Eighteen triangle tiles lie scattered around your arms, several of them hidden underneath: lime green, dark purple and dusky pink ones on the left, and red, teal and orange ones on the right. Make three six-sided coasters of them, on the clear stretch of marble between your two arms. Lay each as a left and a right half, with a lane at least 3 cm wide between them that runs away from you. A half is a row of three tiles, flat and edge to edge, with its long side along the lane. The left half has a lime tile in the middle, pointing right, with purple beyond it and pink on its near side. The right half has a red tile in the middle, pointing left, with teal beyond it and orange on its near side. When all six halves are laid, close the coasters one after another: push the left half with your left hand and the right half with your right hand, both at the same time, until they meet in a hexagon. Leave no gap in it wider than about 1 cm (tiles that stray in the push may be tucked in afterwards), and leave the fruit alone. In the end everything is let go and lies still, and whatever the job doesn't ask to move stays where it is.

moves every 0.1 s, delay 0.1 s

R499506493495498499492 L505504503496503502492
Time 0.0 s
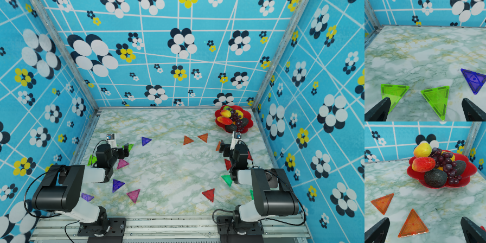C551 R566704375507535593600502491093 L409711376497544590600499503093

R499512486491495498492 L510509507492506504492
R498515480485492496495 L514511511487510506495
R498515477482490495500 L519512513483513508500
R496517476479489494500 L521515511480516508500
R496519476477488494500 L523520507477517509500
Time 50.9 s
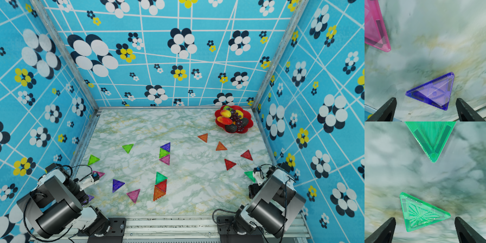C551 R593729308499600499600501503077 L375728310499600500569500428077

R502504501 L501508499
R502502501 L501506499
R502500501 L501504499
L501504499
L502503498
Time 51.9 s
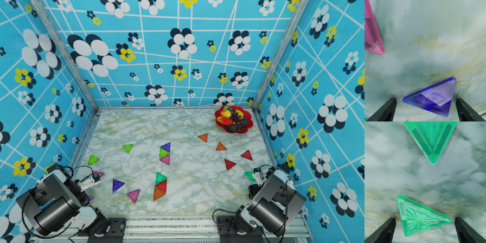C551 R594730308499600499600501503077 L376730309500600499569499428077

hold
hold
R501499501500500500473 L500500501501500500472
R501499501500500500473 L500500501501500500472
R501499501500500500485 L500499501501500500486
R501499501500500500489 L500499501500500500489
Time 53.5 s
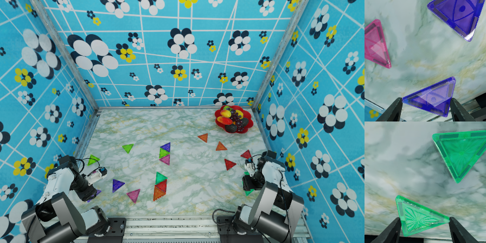C551 R581721318499600499600501508062 L391720313500600501573501432061

R479496519500507499490 L531500501498487500490
R480497519500508499490 L530500501499486500490
R477497522501507499490 L532500502499485500490
R471497527501506499490 L541500505499487501490
R479497520502505499490 L528500503499487501490
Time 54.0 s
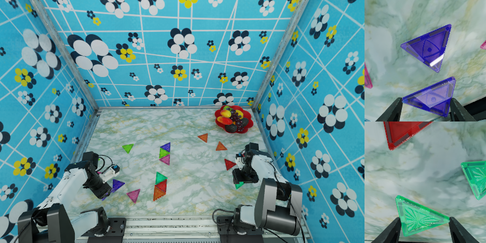C551 R570721325499600497600501507062 L407720315501600500577500437061

R480497522502506499490 L528500504499485501490
R477497524502506499490 L530500506500484501490
R470498529502505499490 L540499509500487501490
R477498522502505499490 L528497511502488501490
R478497522502506499490 L529494516503486501490
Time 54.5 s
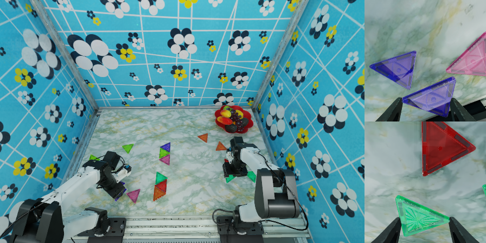C551 R560721334499600497600501506062 L420722314500600495582497443061

R476497523502505499490 L534493518504486501490
R469497528502504499490 L543494518504487501490
R477498520502503499490 L532495516504489501490
R478498521502504499490 L531495516505487501490
R475498522501505499490 L535495517504487501490
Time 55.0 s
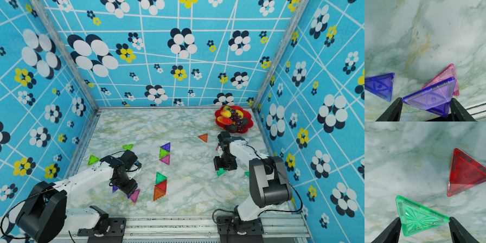C551 R552721341499600498600501504062 L432722318500600496588498452062

R468498527501504499490 L544495517504488501490
R476497520501503499490 L533495516504490500490
R477497519501504499490 L533495515505489500490
R475497520501504499490 L536495514504489500490
R468498524501503499490 L545496515503490501490
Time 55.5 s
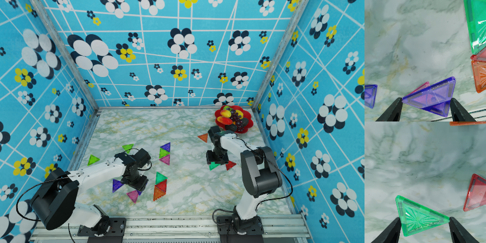C551 R541721350500600498600500502062 L446722321499600496592499460062

R476499517 L534496513503491501490
R477498517501503499490 L534496513504490500490
R475498518500503499490 L536496512503490501490
R468498524 L545496513503490501490
R475499517 L534496510503492501490
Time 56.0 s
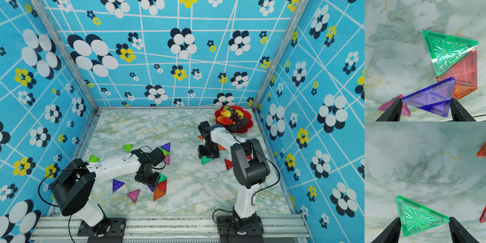C551 R530721359499600499600501502062 L462722325500600497595499468062

R476499515 L531496509503491501490
R476499514499503498490 L533496509502491502490
R468499521499503498490 L543497511502491502490
R475499515 L532498508502493502490
R476499513 L529497506502492502490
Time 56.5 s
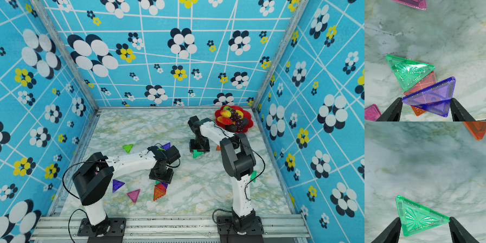C551 R519722369499600500600501502062 L477722328501600498597498475062

R476498513499502498490 L531497506501491503490
R470499520 L541497509502491502490
R476500513 L531498506502493502490
R476501512 L528500504501492503490
R477502511498503498490 L527500504501491504490
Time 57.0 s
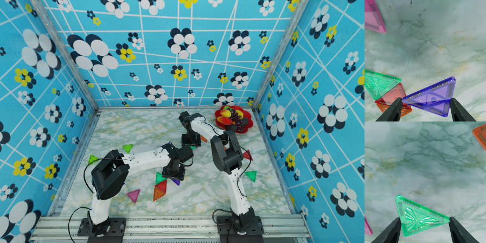C551 R510722375499600499600501501062 L490722331502600499599498483062

R474502516499503498490 L531501506501491503490
R477507511 L526505503501491503490
R483509504 L517508502501491504490
R488510501499502498490 L513509502501492504490
R490509501 L511508501501493503490
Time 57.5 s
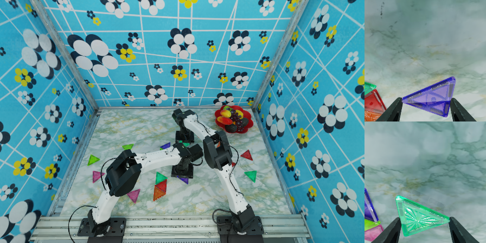C551 R502725382499600499600501500062 L500724333501600498600499493062

R492505501 L507504501502495503490
R493505501 L505504500502496502490
R494506500 L503505500502497502490
R495508499 L503508501502497502490
R495511498499501498490 L503510501502497502490
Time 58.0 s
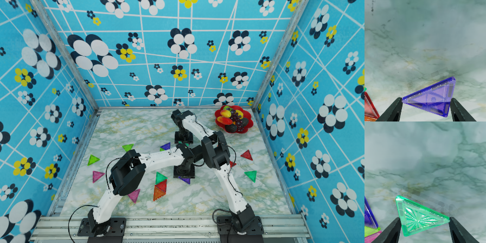C551 R501726383499600499600501499062 L501726333500600498600500497062

R495514498 L503512501502496502490
R496513498 L502509500502497502490
R495507498 L502507500502498502490
R494501500 L501506499502499502490
R494501500 L500506499502499502490
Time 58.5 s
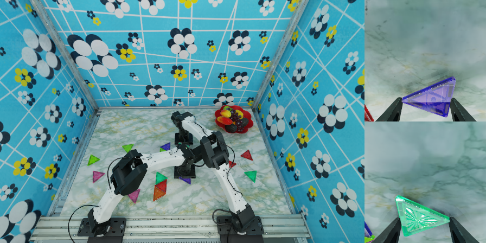C551 R501730382500600497600500499062 L502728333501600498600499500062

R494500500 L500506499502500502490
R494500500 L499505498502500503490
R495501500 L500504498
R497501501 L499503500
L498501502
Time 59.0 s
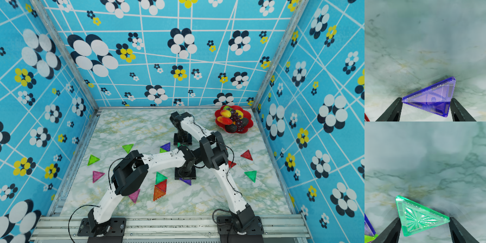C551 R499730381500600497600500499062 L503729332500600498600500500062

R502500502 L498499503
R502500502 L498499503
R502500501 L498499503
hold
hold
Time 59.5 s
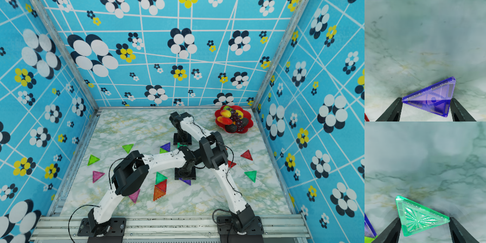C551 R500730382501600498600499498062 L502729333499600500600501500062

hold
hold
R501500500500500500524 L500499500499500499524
R501500500500500500524 L500499499499500499524
R501499500500500500517 L501498499499500500517
L501498498
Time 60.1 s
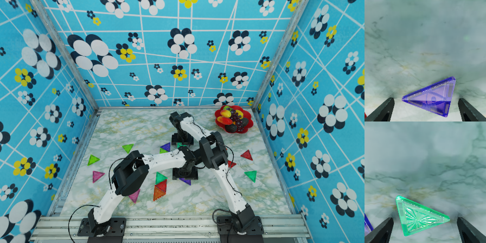C551 R500730382501600498600499498084 L502729333498600500600502500084

L501498499
R501498499 L502498500
R500489499501499501500 L503488500
R500480499 L503480500
R502469498503502502500 L499470501500498499500
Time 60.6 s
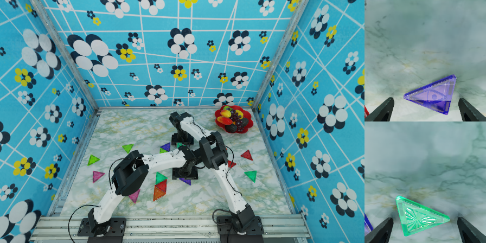C551 R500730382501600498600499498084 L502727333498600500600502500084

R503457499504506503500 L495464502500495499500
R512454496503510502500 L482467508500492499500
R522455491501513501500 L471468516501490498500
R523465490499511500500 L471472517501491498500
R529478487498512500500 L465482518501491499500
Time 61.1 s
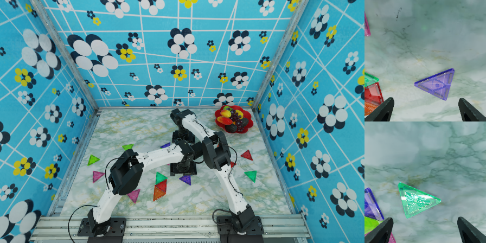C551 R503720380500600499599499490084 L497719337498600499600502508084

R529487486499512500500 L464490517501492499500
R528490485500512501500 L462495516500493500500
R525486491503512502500 L464494521502493498500
R524484495506512503500 L466493525503493496500
R523485495506512503500 L467493523503494496500
